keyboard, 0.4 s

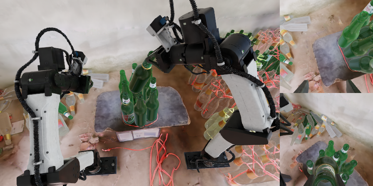R 31 351 388, -69 51 51, 60 2 80, 28. L -240 483 386, 13 78 61, 97 2 -24, 50. Camera 827, -2 83 56, 100 3 0

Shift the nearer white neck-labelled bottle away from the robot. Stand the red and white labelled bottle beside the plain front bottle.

R> a10 f20 w7 k2 l3 x28 L> a1 r1
